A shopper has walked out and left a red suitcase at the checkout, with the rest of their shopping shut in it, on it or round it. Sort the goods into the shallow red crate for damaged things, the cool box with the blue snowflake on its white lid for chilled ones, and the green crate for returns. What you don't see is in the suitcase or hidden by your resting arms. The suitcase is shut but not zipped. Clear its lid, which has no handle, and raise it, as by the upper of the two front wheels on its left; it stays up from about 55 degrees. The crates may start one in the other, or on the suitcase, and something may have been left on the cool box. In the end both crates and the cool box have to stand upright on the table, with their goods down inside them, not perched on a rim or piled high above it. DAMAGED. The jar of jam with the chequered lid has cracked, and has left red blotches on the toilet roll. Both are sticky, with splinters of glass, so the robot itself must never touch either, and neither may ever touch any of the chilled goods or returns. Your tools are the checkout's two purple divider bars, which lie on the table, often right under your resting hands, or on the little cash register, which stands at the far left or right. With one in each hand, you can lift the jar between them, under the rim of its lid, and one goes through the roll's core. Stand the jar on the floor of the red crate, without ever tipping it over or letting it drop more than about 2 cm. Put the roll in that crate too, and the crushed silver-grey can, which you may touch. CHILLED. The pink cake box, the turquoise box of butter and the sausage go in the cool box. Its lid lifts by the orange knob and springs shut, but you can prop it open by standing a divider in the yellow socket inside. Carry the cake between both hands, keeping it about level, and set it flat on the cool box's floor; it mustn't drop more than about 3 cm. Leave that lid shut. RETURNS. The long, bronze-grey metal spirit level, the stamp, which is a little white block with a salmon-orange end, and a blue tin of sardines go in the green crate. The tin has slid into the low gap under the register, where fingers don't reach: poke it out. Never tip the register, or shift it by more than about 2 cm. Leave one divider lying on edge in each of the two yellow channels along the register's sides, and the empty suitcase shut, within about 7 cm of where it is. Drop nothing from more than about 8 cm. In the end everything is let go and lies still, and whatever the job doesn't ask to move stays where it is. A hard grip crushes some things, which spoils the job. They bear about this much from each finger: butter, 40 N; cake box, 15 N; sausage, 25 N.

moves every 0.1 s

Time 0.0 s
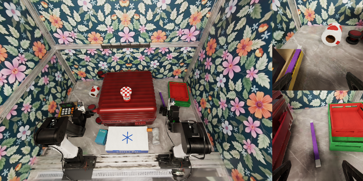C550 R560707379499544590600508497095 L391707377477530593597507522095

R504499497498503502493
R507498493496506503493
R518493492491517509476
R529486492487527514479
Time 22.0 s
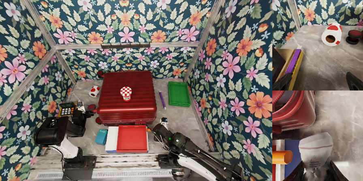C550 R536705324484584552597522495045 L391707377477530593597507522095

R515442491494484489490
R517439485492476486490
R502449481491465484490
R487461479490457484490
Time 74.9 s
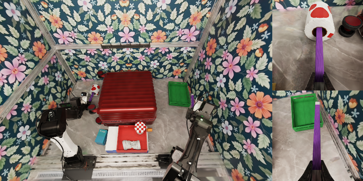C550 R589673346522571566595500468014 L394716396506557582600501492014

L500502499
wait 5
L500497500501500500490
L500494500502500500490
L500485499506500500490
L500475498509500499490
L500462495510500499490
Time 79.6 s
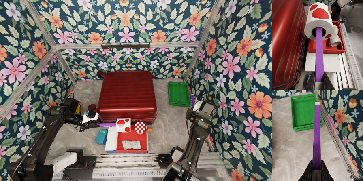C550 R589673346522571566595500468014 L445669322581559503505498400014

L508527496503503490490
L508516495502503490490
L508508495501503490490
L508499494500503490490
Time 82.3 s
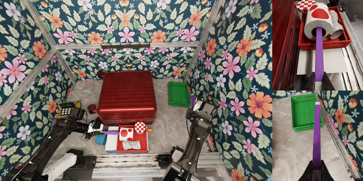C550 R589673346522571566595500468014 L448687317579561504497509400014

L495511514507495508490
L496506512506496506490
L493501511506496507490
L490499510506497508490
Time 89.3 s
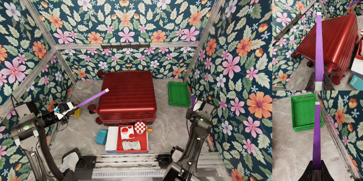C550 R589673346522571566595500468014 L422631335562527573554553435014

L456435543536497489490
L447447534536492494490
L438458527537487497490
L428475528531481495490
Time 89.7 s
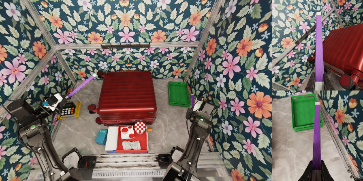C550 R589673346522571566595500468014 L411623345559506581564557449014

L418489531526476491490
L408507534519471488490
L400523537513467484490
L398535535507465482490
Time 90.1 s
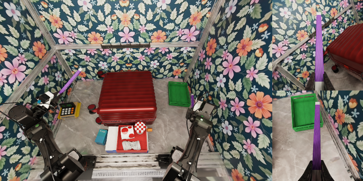C550 R589673346522571566595500468014 L389631354542496590579551465014

L406537530503465484490
L426532520500469491490
L438531513497472496490
L440545508492473497490
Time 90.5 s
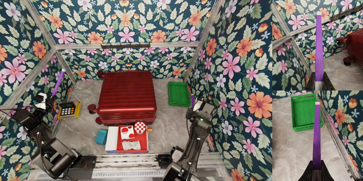C550 R589673346522571566595500468014 L367647362516498599593533486014

L438560506487473495490
L442570500483474495490
L447572495481476497490
L454574488479478498490
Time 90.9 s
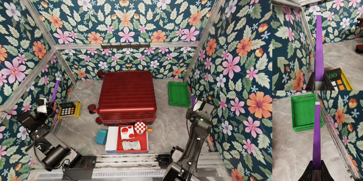C550 R589673346522571566595500468014 L352670362494517598598520502014

L460576484478480499490
L467578478476482499490
L472579474475484499490
L478564478481489501490
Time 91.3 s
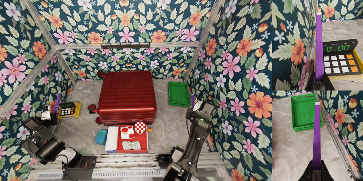C550 R589673346522571566595500468014 L345696356483541590598513513014

L483550485487493504490
L487535490492495505490
L489536490492494502490
L492521493495496503490
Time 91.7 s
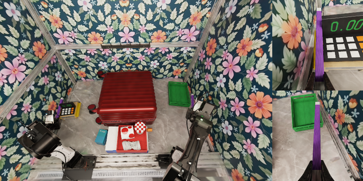C550 R589673346522571566595500468014 L345709353481550584598511516014

L488499499500498507490
L488491501502499509490
L489491501502499508490
L489491501502499508490
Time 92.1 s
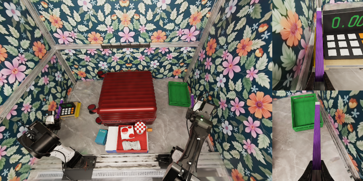C550 R589673346522571566595500468014 L344710352480551584598512516014

L489492501502499508490
L490493501501499507490
L493495500501500505490
L496497500
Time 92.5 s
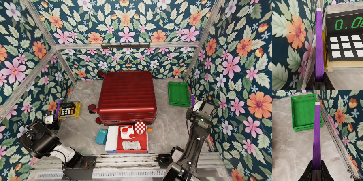C550 R589673346522571566595500468014 L342708353477549584597517517014

L498498500
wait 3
L501501500
L501503500
L503508500500499499490
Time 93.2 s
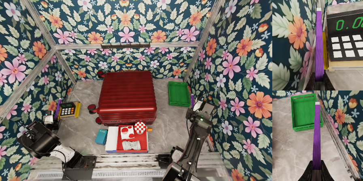C550 R589673346522571566595500468014 L342708352476548584597518517014

L505512499
L507514499
L507514499
L507509501
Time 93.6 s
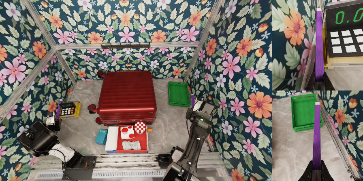C550 R589673346522571566595500468014 L342712352475549584597518518014

L509506502500498499490
L510504503499499498490
L509504502498499497490
L505504501497499495490
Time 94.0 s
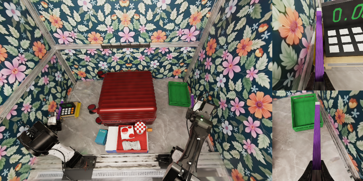C550 R589673346522571566595500468014 L344713352475550583597519518014

L503505500495499492490
L502505500494500490490
L501505501494500489490
L502505500495500490490
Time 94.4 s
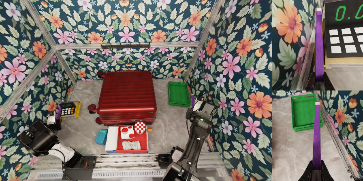C550 R589673346522571566595500468014 L343714353478554581598514517014

L503506499496500492490
L503506499497500493490
L504505499497500495490
L504504500498500496490
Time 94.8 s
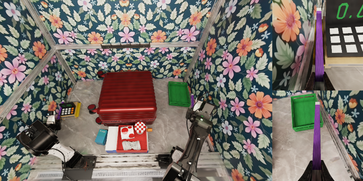C550 R589673346522571566595500468014 L343715353480557580598510517014

L503502500499500497490
L503502500499500497490
L502502500499500497490
L503501500
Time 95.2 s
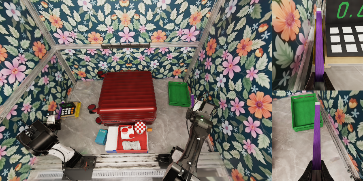C550 R589673346522571566595500468014 L343715353481558579598509517014

L502501500
L502501500
hold
hold
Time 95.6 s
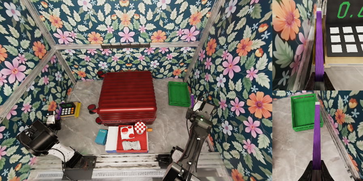C550 R589673346522571566595500468014 L343715353481558579598508517014

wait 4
L501501499500500499515
L501501499500500499515
L501501500500500500513
hold
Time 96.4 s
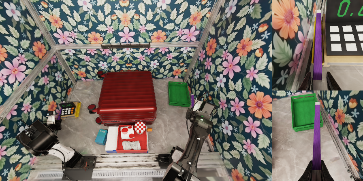C550 R589673346522571566595500468014 L344716352482559579598507517027

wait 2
L499494500
L499489500
L500474500
L501459501
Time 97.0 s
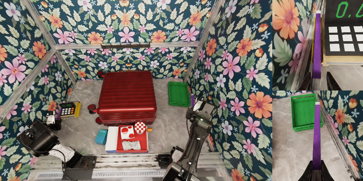C550 R589673346522571566595500468014 L344713352482559579598507518028

L513447504505498495507
L528445506509496487507
L551453505512494475513
L562458504514494468510
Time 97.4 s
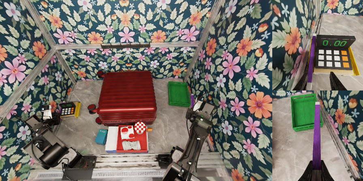C550 R589673346522571566595500468014 L352694355483550585598498521041

L569464499514493461514
L571469495514493457509
L571472490512495453514
L571474486512496450510
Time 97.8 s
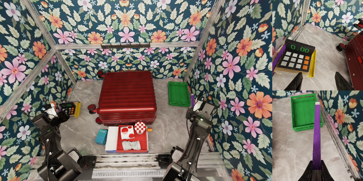C550 R589673346522571566595500468014 L375681355497537593589460519059

L569479481509498446515
L570484477507501444510
L565490473503504442514
L562493471501506442509
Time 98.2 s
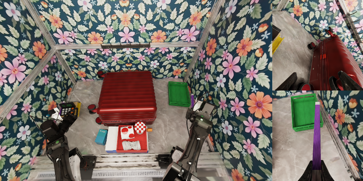C550 R589673346522571566595500468014 L396673349513522597565425508076

L554499472497508443513
L549501472495510446509
L534503480493508456508
L522504486493506466500
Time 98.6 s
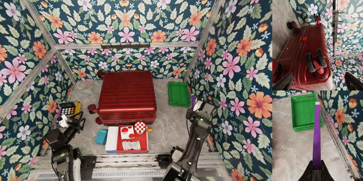C550 R589673346522571566595500468014 L413672340533508594521402501090

L509504494493503479500
L502504498495500488500
L500502500497499494500
L499502500499499497500
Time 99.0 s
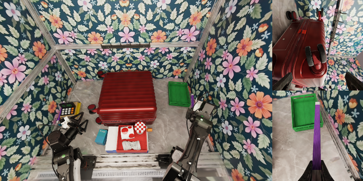C550 R589673346522571566595500468014 L417672338538507592503400506092

L498501501
L498501501
L498501501
L498500501
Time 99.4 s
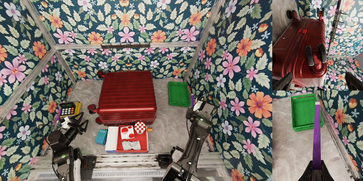C550 R589673346522571566595500468014 L417673338538507592502400507092

L498500501
L498499501
hold
hold
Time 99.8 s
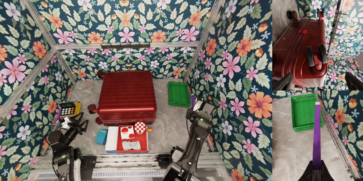C550 R589673346522571566595500468014 L416673338537507593502400507092

hold
L501499503
L503499505
L506500512
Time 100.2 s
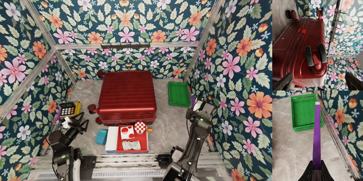C550 R589673346522571566595500468014 L418673339539506592503400506092

L507501520
L507502527500497500500
L505499531502495501500
L504494535504493501500
